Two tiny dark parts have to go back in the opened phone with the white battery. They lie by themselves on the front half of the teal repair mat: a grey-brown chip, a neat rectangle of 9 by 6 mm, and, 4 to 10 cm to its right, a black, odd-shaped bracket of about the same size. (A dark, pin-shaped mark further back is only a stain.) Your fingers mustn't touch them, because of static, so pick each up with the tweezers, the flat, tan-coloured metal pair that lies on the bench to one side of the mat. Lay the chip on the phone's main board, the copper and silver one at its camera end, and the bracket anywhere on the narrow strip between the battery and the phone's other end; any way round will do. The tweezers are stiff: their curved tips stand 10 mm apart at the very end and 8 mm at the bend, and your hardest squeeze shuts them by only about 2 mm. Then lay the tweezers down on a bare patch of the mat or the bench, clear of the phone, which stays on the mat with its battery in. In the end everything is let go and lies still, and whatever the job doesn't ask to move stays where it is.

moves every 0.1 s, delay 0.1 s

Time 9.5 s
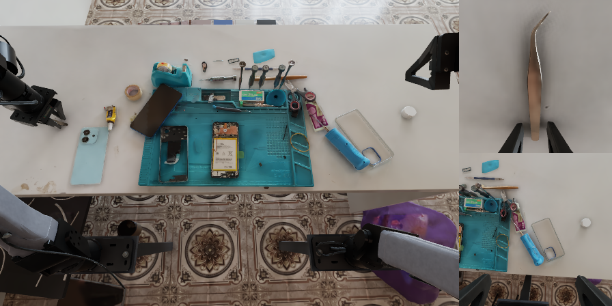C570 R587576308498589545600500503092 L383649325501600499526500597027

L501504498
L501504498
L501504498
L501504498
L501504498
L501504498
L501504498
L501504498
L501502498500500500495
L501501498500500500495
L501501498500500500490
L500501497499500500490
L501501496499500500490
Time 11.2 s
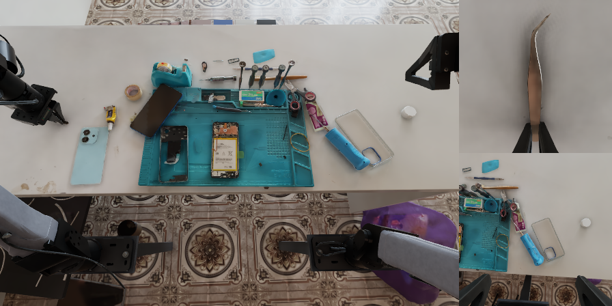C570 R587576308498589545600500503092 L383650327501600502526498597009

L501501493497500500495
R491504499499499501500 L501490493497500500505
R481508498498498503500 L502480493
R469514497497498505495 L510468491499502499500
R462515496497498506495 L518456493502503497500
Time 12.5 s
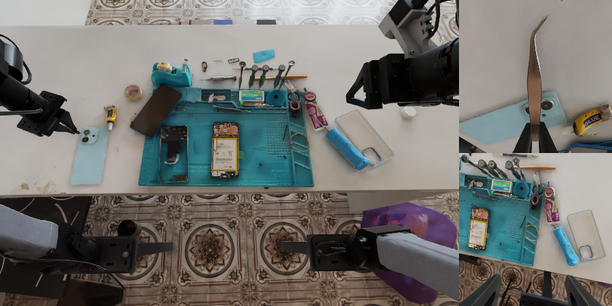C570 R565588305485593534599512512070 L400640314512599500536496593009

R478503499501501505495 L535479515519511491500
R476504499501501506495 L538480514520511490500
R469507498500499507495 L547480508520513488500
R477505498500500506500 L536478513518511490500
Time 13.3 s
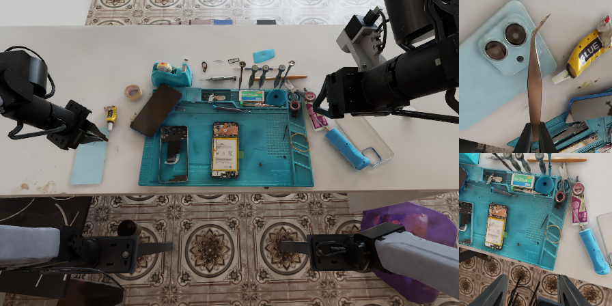C570 R550594304477592531597519515057 L422639309528596510549477584009

R475507501498500507495 L538476514519510488500
R471510501498499507495 L541477513520510487500
R466514499497498507500 L551477508520512485500
R473511499497499506500 L540476511518509487500
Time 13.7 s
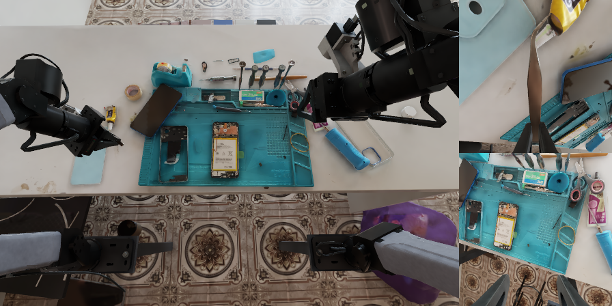C570 R541597303472592528596524517052 L434638305537592514556465575009

R473509501497500506495 L540475514518508487500
R471510501497500507495 L543475513519509486500
R465513498496498507494 L552475508519511484500
R473511498497499506500 L541474511517508486500
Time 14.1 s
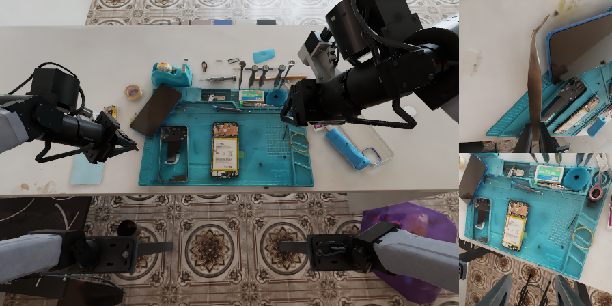C570 R534601303467591525594529518047 L445638302545588517560456567009

R473510499497499506491 L541472512518508485500
R471510500497499507493 L545471512519509484500
R465513499496498507500 L554471507519512482500
R473511499497498506500 L543471510517509484500
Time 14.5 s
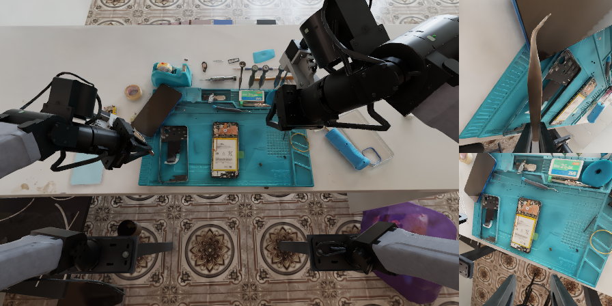C570 R526604302463590522592533519038 L455637299553583518561448559009

R473510498497499506495 L544469511518509484500
R471510498497499507495 L547468510519510483500
R464513497496498508495 L556467505520513481500
R472511498496498506500 L544467509517509483500
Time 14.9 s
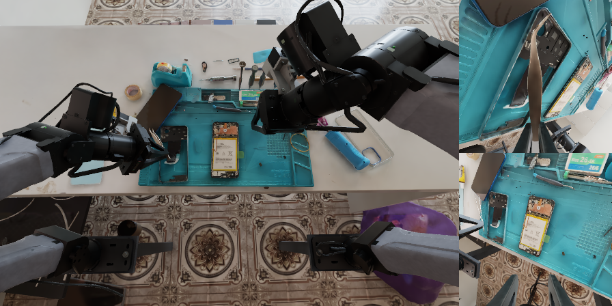C570 R520607301459589519591537520034 L464637297559578519562441552009

R473513500497498506493 L545465510518509482500
R473514500497498506494 L549463509519510481500
R469519499497498506500 L557464504519513480500
R475515499497498505500 L546465507517510482500
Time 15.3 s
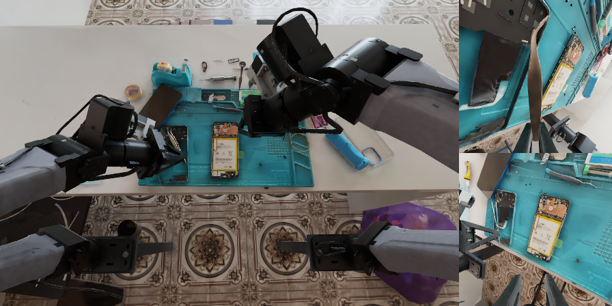C570 R511612301455588515588542521027 L477637293568571519561431540009

R478514500498499505500 L543466509516509482500
R480512502499500504500 L540468508515508483500
R481514501499500503500 L541469505514509484500
R483514500 L536469506514508485500
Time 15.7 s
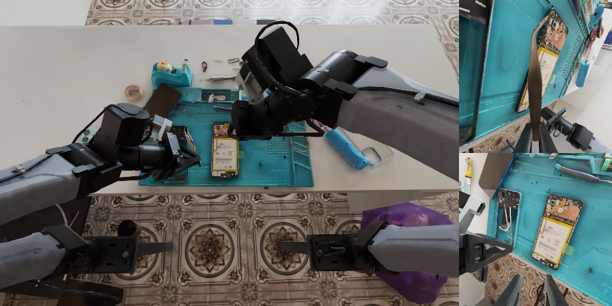C570 R506617301453587513587544521027 L486635292575564518558425531009

R486512500 L532468507514507486500
R488510501 L529469507513506486500
R490510501 L527471507512506487500
R491510501 L524472507511505488500
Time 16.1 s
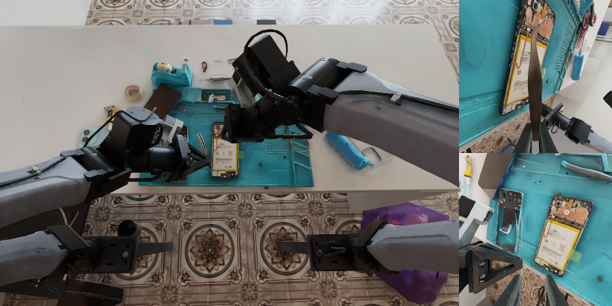C570 R503620302452587513587545521027 L492634291579560517555420526009

R492510500 L523472507511505488500
R493508500 L521472507511505489500
R493508499 L521472507511505489500
R493509499 L521472506511505489500
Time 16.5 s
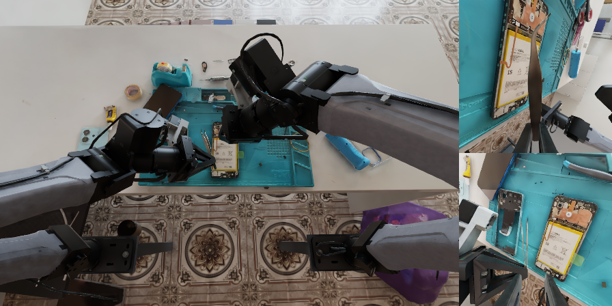C570 R502621302451586513586546521027 L495634290580557516553419523009

R494508499 L520472506510505489500
R495508499 L517473507510504490500
R496506499 L515473508509503490500
R497505499 L515473507509503491500
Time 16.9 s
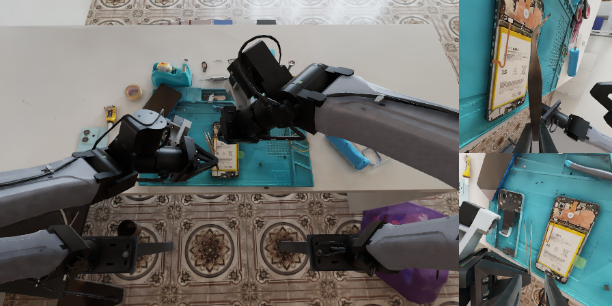C570 R501622302451586513586546521027 L496634290581556516553418521009

R497505498 L515474507509503491500
R497505498 L514474507509504491500
R498505499 L513475507509503491500
R499503500 L511478506507503492500
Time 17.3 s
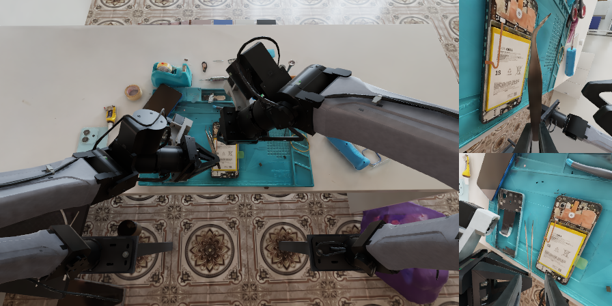C570 R500623302451586513586546521027 L497632291582554517551416519009

L509481505506503494500
L507485503504502496500
L505489502503502497500
L503492501502501498500
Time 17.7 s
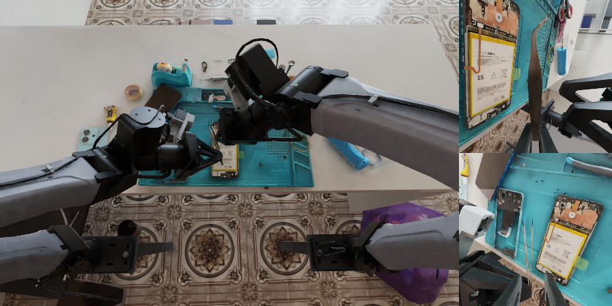C570 R500624302451586513586546521027 L499629292585550518547413515009

L502496500
L501497500
L500498500
hold
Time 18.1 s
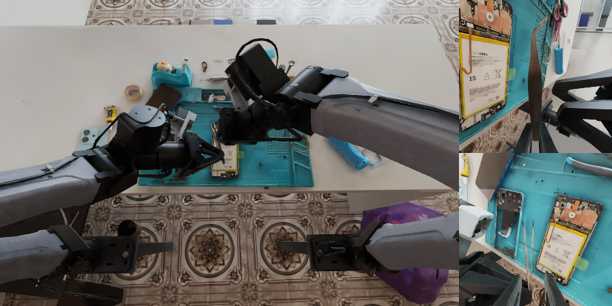C570 R500624302451586513586546521027 L500628292586548517546413514009

hold
hold
hold
hold
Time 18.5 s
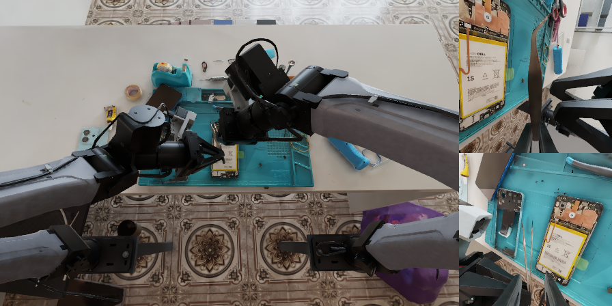C570 R500624302451586513586546521027 L500627292586548517546412514009

hold
hold
R495502500 L499501500500500501490
R490504501
R488507502
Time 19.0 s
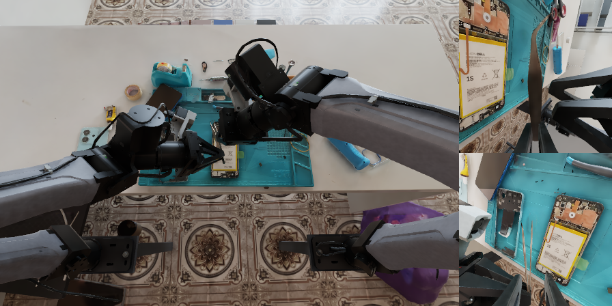C570 R500624302451586513586546521027 L500627292586548518546412513008

R488508504
R490502506
R492499506503501502500
R494498505502501502493
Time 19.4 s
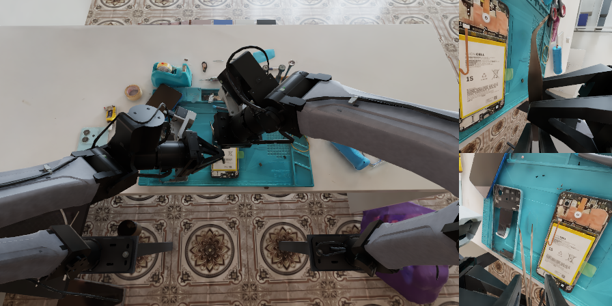C570 R497628302452587511587545521027 L500627292586548518546412513008

R495498504502500501493
R497499503501500500477
R497499502501500500480
R499499503501501500493
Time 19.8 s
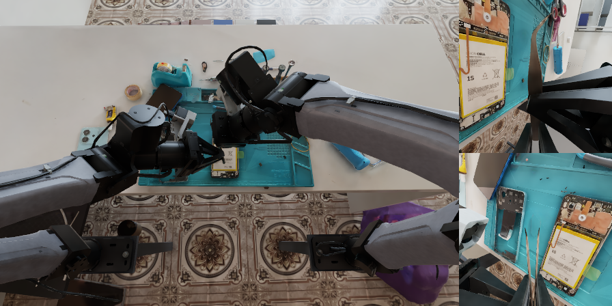C570 R496627302451586511586546521007 L500627292586548517546412513008

R499498503501501500495
R498498503501501500495
R498498503501501500495
R498498503 L500500501500500500514
R498498503 L500500501500500500512
R498497503 L500500501500500500509
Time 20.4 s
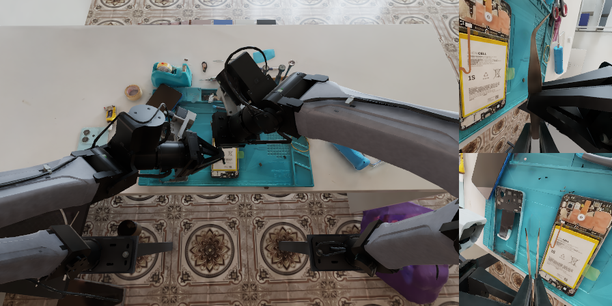C570 R497628302452587511587546521005 L500627292586548517547413513015

R498495502
R498494502
R499496501
R499497500 L489496497
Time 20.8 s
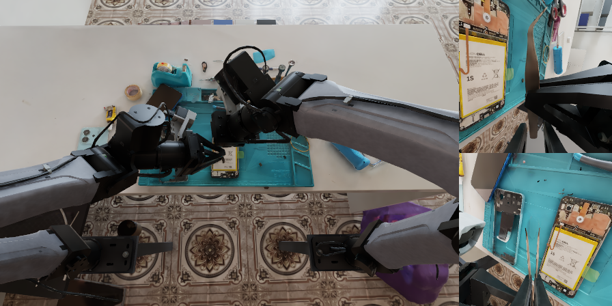C570 R496628303452587512587545520005 L500627292586548517546412513020

R500498499 L479490495
R507501496501498498507 L466486495499500502500
R514504492500496494500 L458489494497501506500
R519506490500495492500 L458499491494502509500
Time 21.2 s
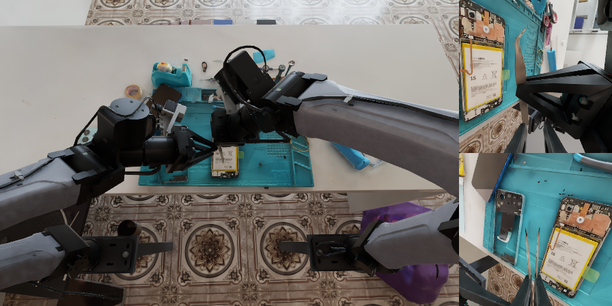C570 R496628303452587512587545520006 L494621293586546521545411511020

R531510484500493487500 L459503491492503512500
R541513479499492483500 L458503492491504513500
R546514476499492482500 L459503493491504514500
R551516473498491480500 L458503491490504514500
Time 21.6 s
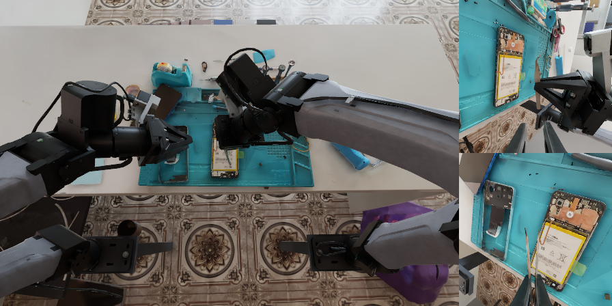C570 R501629301459590511589538525006 L480617297580555523554417514020

R553518472498490479500 L457503489490504514500
R552517472497490479500 L459504488489504513500
R553518472497490478507 L459505488489504513500
R552516473497491479500 L462508487487504513500
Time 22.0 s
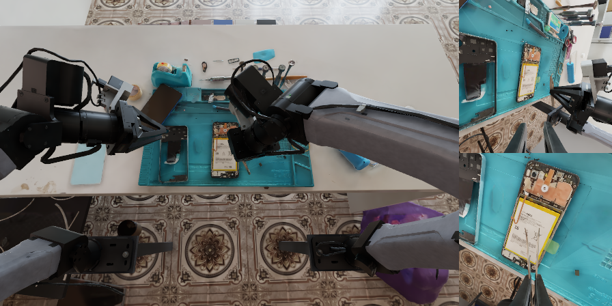C570 R510633296471595509591525532006 L468614300573565524563424516020

R550515474497491480500 L465508487488504512500
R544512476497493483500 L473509486489504510500
R539512479497494485508 L483510485490503507500
R535512480497494486500 L491511485491502504500
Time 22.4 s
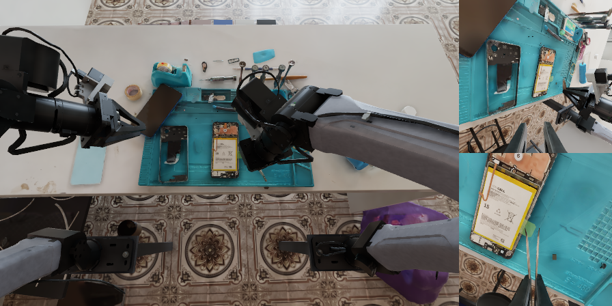C570 R519636292484598508592512538006 L457612301565573520571432518020

R532512481497495487500 L496511488492501502500
R530511482497495488500 L497509491493500501500
R527509483497496490500 L497509492493500501500
R524509483497496491500 L497509493493500501500
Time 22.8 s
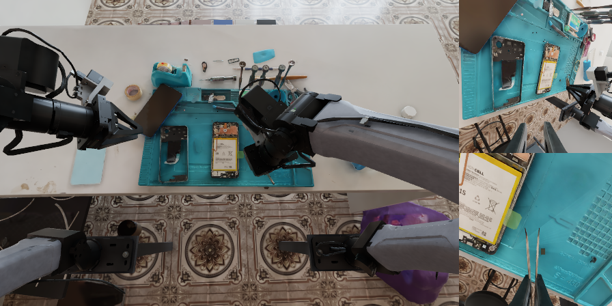C570 R524639291491599508591505541007 L456613299564575517573434517020

R522510484497497492500 L498507494494499501500
R520511485497497494500 L499505496496499501500
R518509487497498495500 L499502497
R516508488497498495500 L500501498
